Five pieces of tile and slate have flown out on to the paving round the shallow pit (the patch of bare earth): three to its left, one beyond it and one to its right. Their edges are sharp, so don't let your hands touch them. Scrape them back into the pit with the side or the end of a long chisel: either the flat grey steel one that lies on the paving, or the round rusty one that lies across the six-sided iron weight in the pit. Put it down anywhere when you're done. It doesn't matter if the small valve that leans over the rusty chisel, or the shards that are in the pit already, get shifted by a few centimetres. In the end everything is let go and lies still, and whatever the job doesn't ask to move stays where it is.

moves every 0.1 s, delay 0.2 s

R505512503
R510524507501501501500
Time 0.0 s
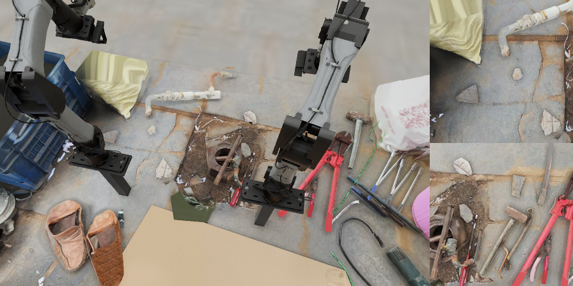C559 R573651399511589544598499479092 L398647436510587547598500479092

R512535510499501502493
R513536509498501503493
R513535510497501503500
R514538511497501503495
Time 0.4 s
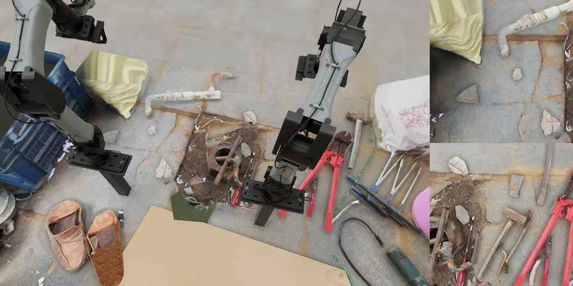C559 R577661402511590543597499478086 L398647436510587547598500479092

R515540511498501503495
R516540510498501503500
R516540510499501503495
R515541510499501502495
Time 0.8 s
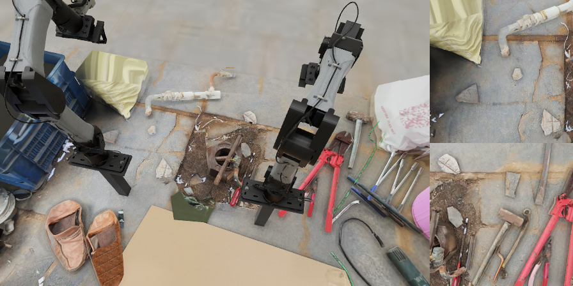C559 R583673406511591540597499476082 L398647436510587547598500479092

R514541509498501503500
R515540509498501503495
R516541509498502502495
R516541508498502502500
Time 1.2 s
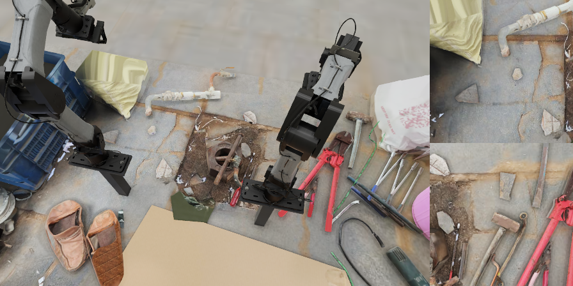C559 R588686410511592538597499474075 L398647436510588547598500479092

R516541507498502502494
R518541507498502501495
R518541506497502501500
R518541505496502501500
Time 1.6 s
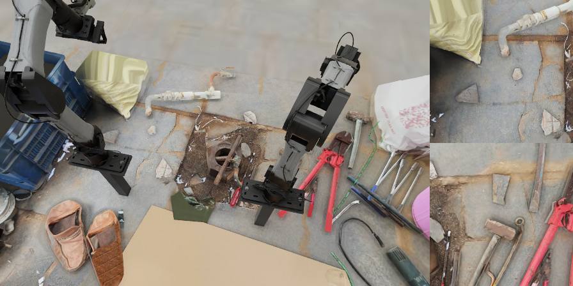C559 R594699414512592537596499472068 L398647436510588547598500479092

R519542504496503500500
R522539507497503499493
R524537508498503499493
R524536509499503499494
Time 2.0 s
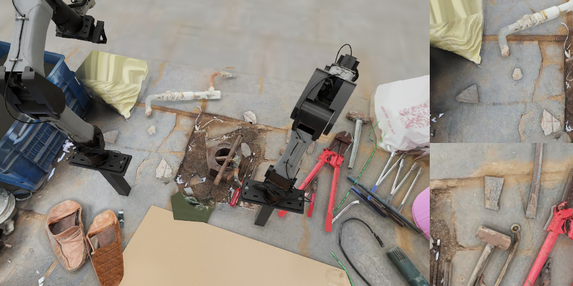C559 R600714418512593535595499470064 L398647436510588547598500479092

R525534512499503498500
R524533513499503498494
R526533514500503498495
R527531514501504498500
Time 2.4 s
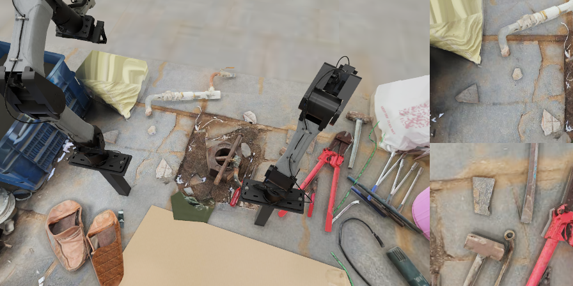C559 R605728421512594532595499468057 L398647436510588547598500479092

R527532514500504499494
R526533514500504499494
R526533515500504499500
R526534514500504499495
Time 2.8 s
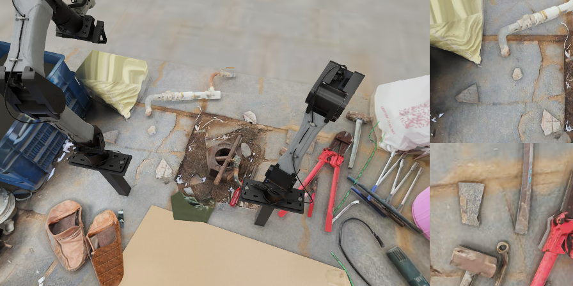C559 R610739425513594531594498466050 L398647436510588547598500479092

R526534515501505499495
R526534515501505499500
R524535514501505500500
R523536514501505500500
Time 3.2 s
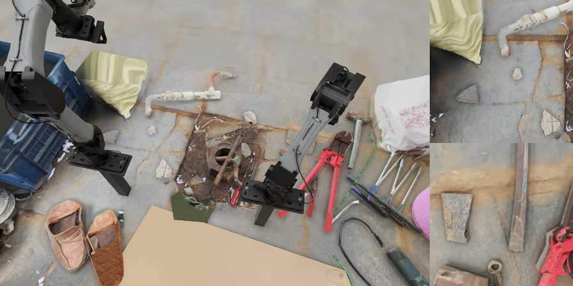C559 R616753429513595529593498464046 L398647436510588547598500479092

R522535513501505499500
R520536513501504499494
R520537514501504499494
R519533513502504500500
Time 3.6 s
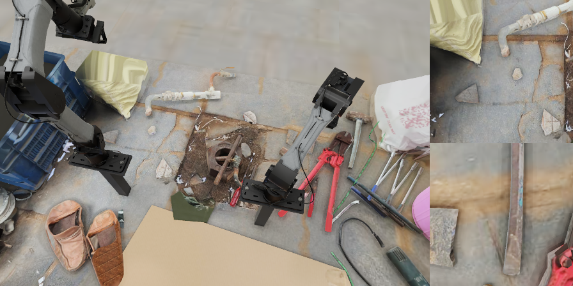C559 R620764433513595528593499463043 L398647436510588547598500479092

R516533512502503500500
R514532513502503499500
R512531513501503499500
R509529511
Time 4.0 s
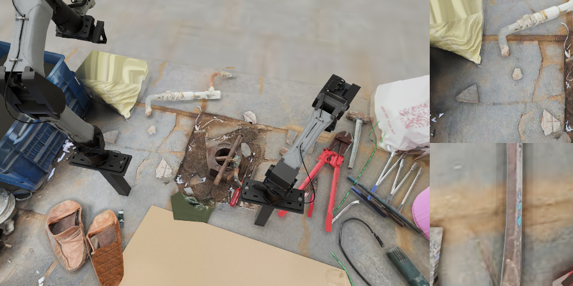C559 R623778437513595528593499462041 L398647436510588547598500479092

R506524509501502500500
R504520506
R503516504
R503514503500502500500
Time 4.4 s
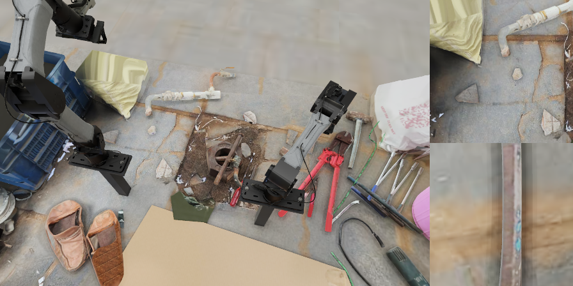C559 R625785438512595527592499462041 L398647436510588547598500479092

R503511504
R506502507
R507494508502502499500
R507493507502502499500
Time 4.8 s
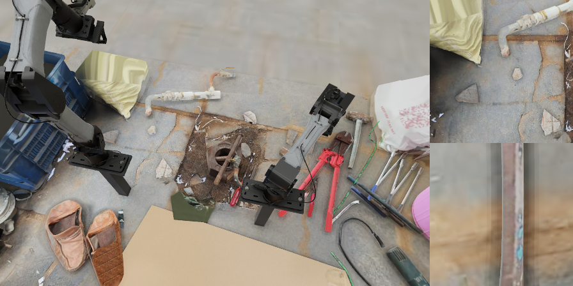C559 R625788439512595527592499462041 L398647436510588547598500479092

R505495505
R505495506
R505495506
R505495506
R505495506
R505495506
R504497504
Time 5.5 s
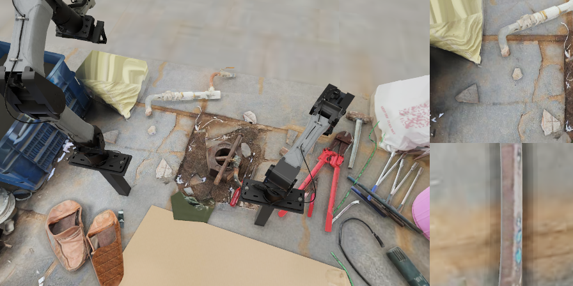C559 R626787440513595528592499462041 L398647436510588547598500479092

R502499502
hold
hold
R499512498
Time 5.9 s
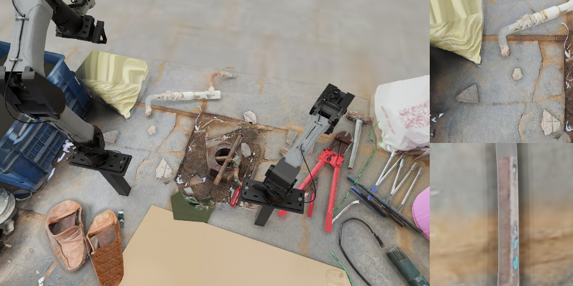C559 R626786441513595529592499461041 L398647436510588547598500479092

R498523497499500501500
R500534500
R501540500
R499531499
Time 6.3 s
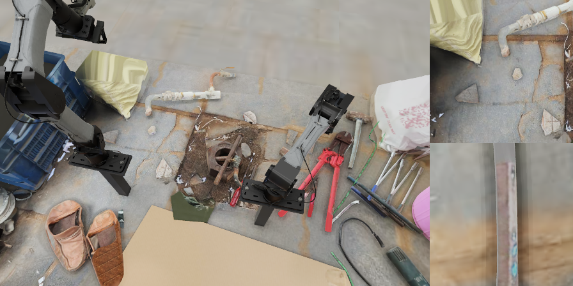C559 R628790442514595529592499461041 L398647436510588547598500479092

R500524501
R501519504
R502517504
R498518500
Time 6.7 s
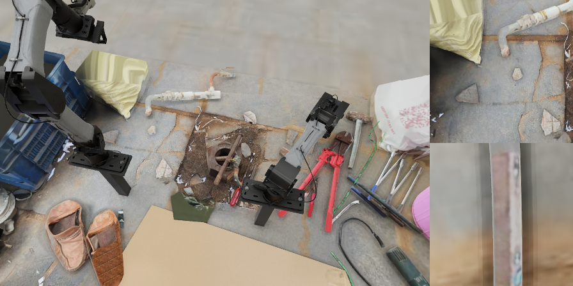C559 R629798444514595529592499461041 L398647436510588547598500479092

R497518497
R497515497
R500506500500501500500
R503497503
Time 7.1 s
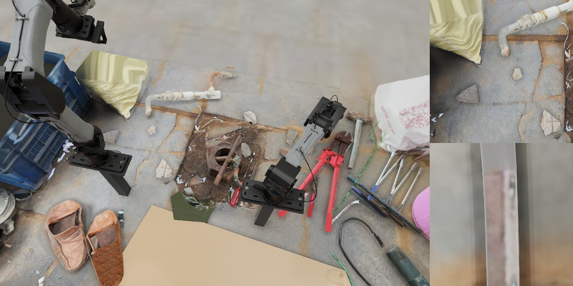C559 R629801444513595529592499460041 L398647436510588547598500479092

R503497502
R502498502
hold
R499503498
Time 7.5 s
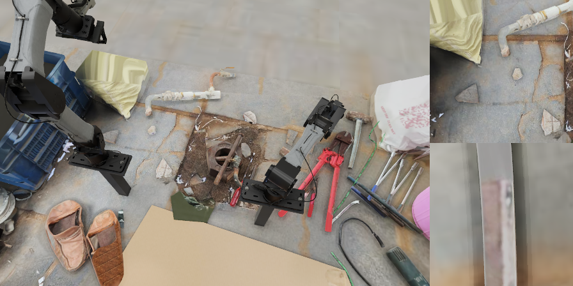C559 R630800445514595529592499460041 L398647436510588547598500479092

R499503497
R499503498
R499503498
R499503498
R499503498
R499503498
R499503498
R499503498
R499502498
R497506495
R496508493
R495509492
R493509491
R494507493498499501500
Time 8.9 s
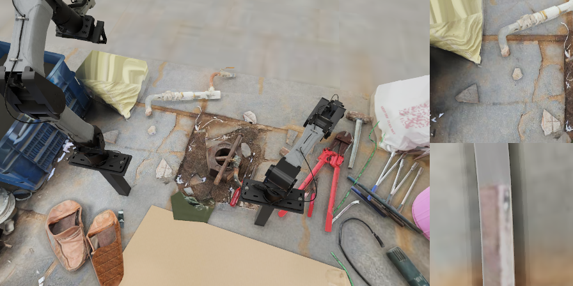C559 R630801445514595529591499460041 L398647436510588547598500479092

R499501498
R501497502500499500500
R502497503
R501498502
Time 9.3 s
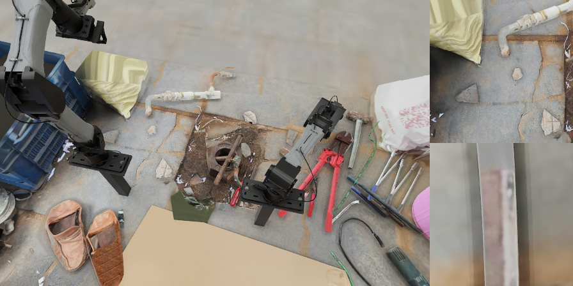C559 R629801444514595528592499460041 L398647436510588547598500479092

R501499502
hold
hold
hold
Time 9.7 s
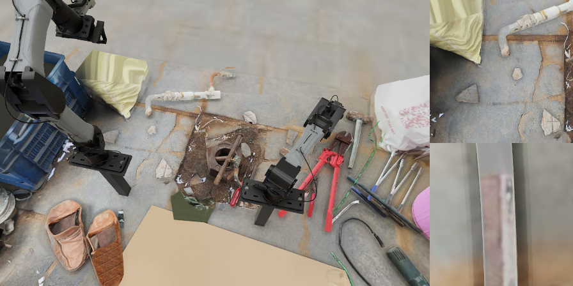C559 R630801445514595529591499460041 L398647436510588547598500479092

hold
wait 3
R499501499500500500460
R499501499500500500460
R500501498499500499483
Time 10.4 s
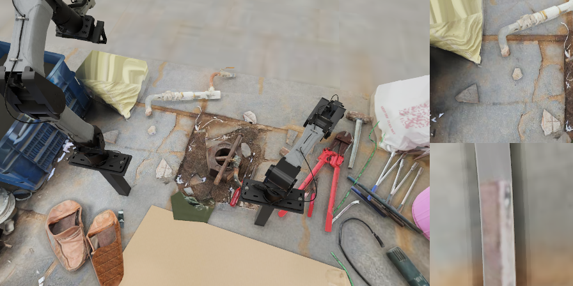C559 R630800445513595530592500460017 L398647436510588547598500479092

R500501498499500499483
R501501498499500500483
R501500498
R504487505501500498490
R507475512504500496490
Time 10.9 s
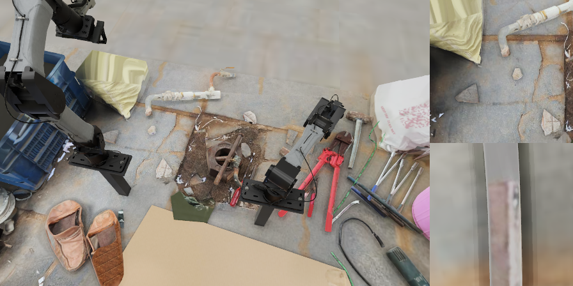C559 R630800445513595530592500460018 L398647436510588547598500479092

R506461512504499496490
R505448512504499496490
R498440520504492494490
R493434531505486491490
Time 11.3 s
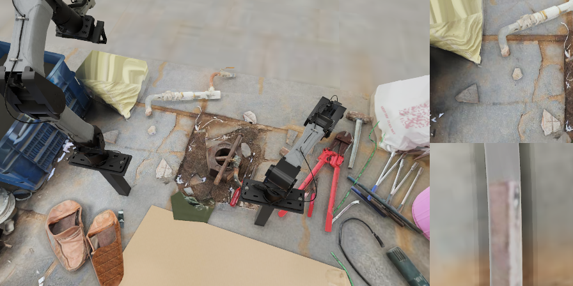C559 R627799442512596527592499460018 L398647436510588547598500479092

R488438542507479488490
R482445547508475488490
R478453545508473488490
R476460539507473489490
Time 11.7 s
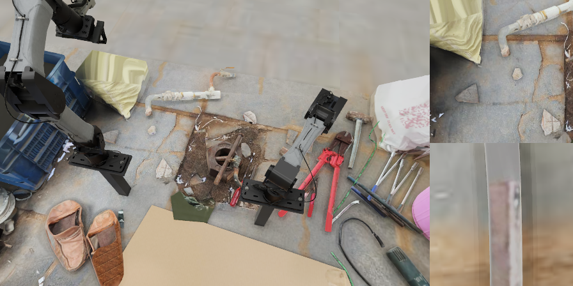C559 R621793447513595529597494475018 L398647436510588547598500479092

R476462537506472490490
R476459539507472490490
R476456544509472490490
R474454545509472491490
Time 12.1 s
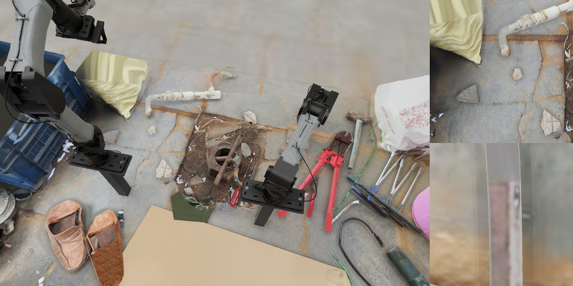C559 R610793452510595530599489502018 L398647436510588547598500479092

R473455546509471491490
R473455547510471492490
R472464541508472493490
R472472536507473494490
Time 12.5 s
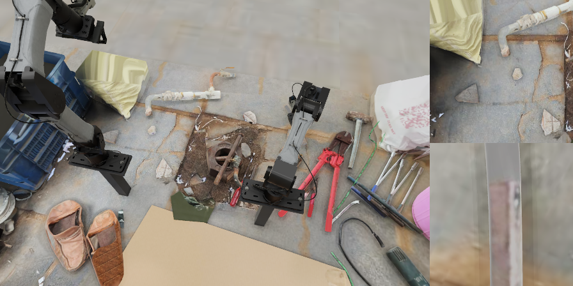C559 R599793457507594532594483529018 L398647436510588547598500479092

R472471538507473493490
R471471538507473493490
R469473537506472493490
R467475536506472494490
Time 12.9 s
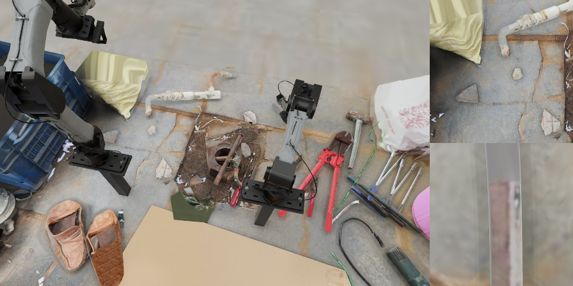C559 R590791463503594534582478552018 L398647436510588547598500479092

R466479534506471494490
R466484530506472494490
R475488522505479496490
R481496518504484498490
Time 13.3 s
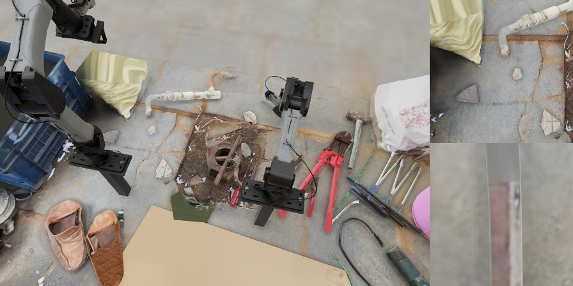C559 R580788471500593536564472572018 L398647436510588547598500479092

R487499517505488499490
R489500517506490499490
R489499516506491500490
R490492518506493501490
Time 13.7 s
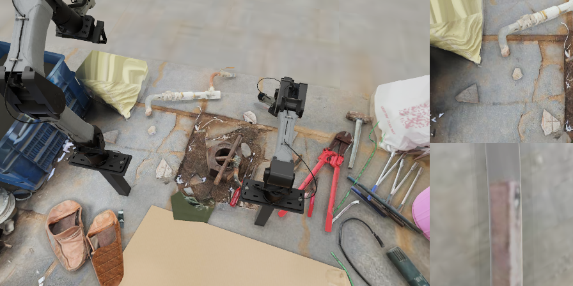C559 R575792472498594535553471580018 L398647436510588547598500479092

R492487520507495501490
R494485521507496501490
R497485517506498500490
R498486513504500500490
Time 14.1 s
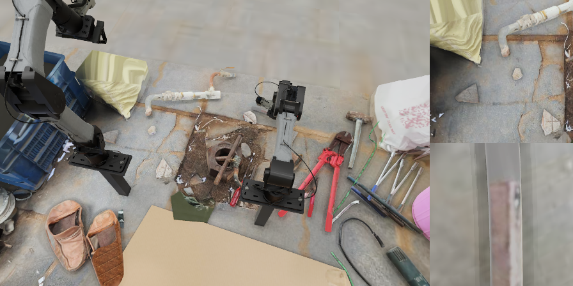C559 R574795472497594535550471582018 L398647436510588547598500479092

R499488509502501499490
R501489507501502498490
R501489507
R500488509502502499490
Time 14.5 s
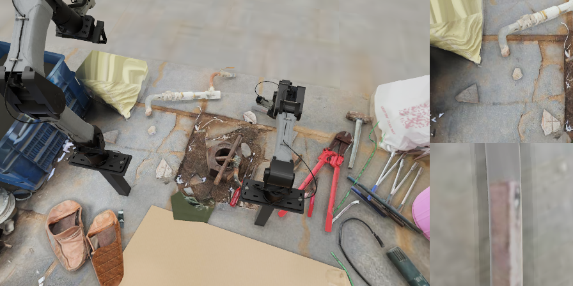C559 R574795472497594535550471582018 L398647436510588547598500479092

R499487510503502500490
R498487510503501500490
R498487511503501500490
R498487510503501500490
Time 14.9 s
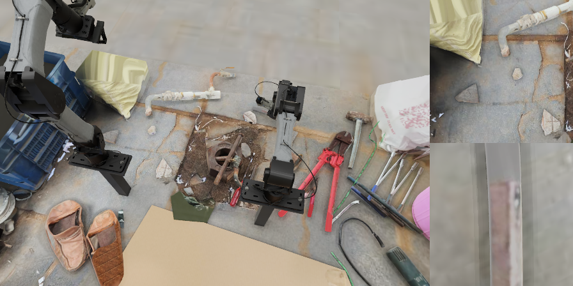C559 R575795471499594534550471582018 L398647436510588547598500479092

R498487511503501500490
R498487511503501500490
R498487511503501500490
R498487511503501500490
R498487511503501500490
R499487511503501500490
R500488510503501500490
R502488510503500500490
R502488510503500500490
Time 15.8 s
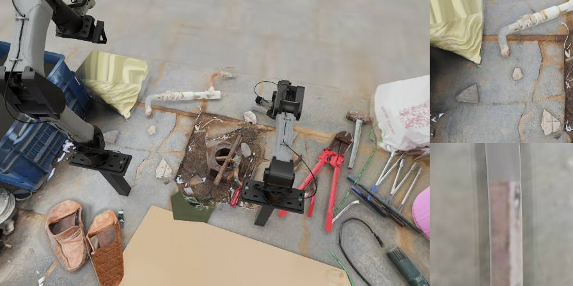C559 R574795471498594534551472581018 L398647436510588547598500479092

R502488510503500499490
R502489509503500500490
R502489508
R502489509
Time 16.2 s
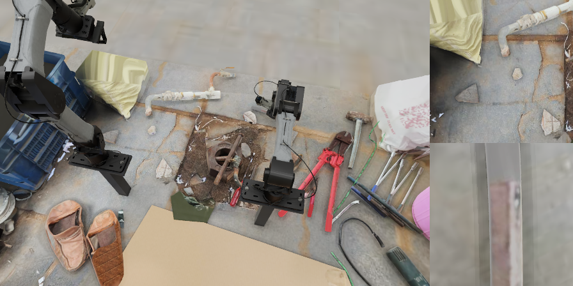C559 R574795472498594534551472581018 L398647436510588547598500479092

R502486510504500499490
R501483511505500499490
R498496503503501499490
R495509493500501499490
R491502494501499499490
R489495497503497500490
R480494486501492502490
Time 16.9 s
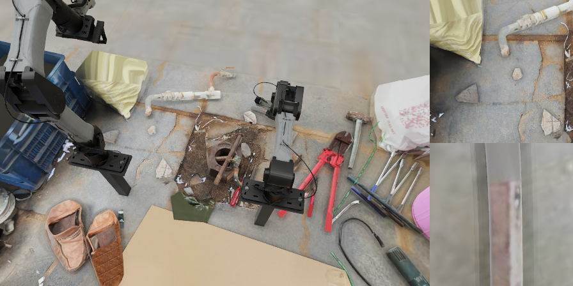C559 R573796472499593537551469580018 L398647436510588547598500479092

R472493477499488504490
R471494469497486502490
R474494468496485498490
R475493466492487492490
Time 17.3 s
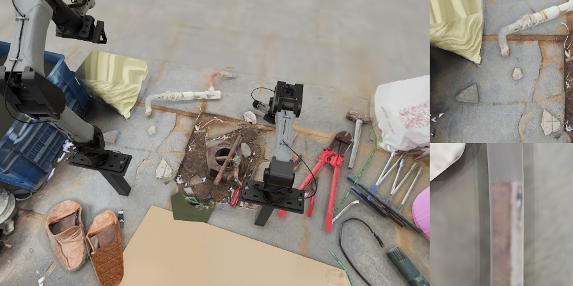C559 R567798464496593535548471583018 L398647436510588547598500479092

R476492464488489487490
R475492466491488489490
R474494468493487492490
R482495469495489497490
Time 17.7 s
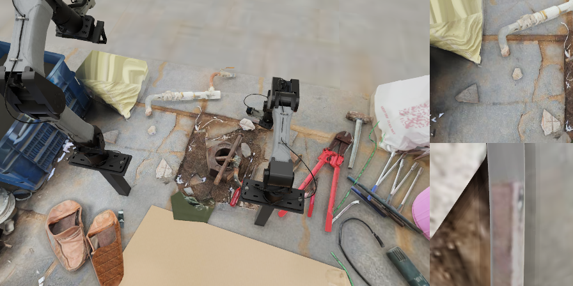C559 R559797454500596527538475589018 L398647436510588547598500479092

R489493475497492498490
R500477485498495501490
R510458500501497502490
R520451512505503503490
